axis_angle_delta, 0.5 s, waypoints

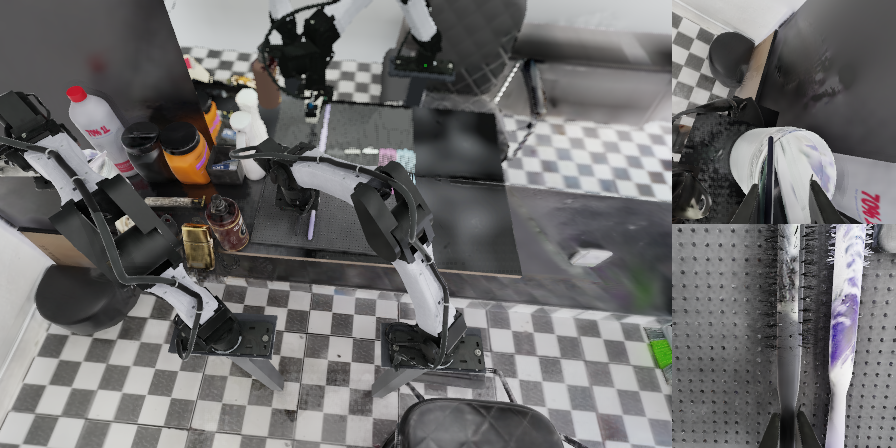R 327 99 38, 26 0 -97, -3 -100 -1, 8. L 267 599 210, 27 63 -73, 83 22 51, 28. Camera -166 -7 831, 49 1 -87, 6 -100 2

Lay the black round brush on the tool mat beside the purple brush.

right position: -0.5 -0.4 -1.1; rotation: -0.78 0.62 0.12 1.0; gripper: 0.0
left position: 0.0 0.7 -2.0; rotation: -0.66 0.64 -0.40 1.7; gripper: 2.7
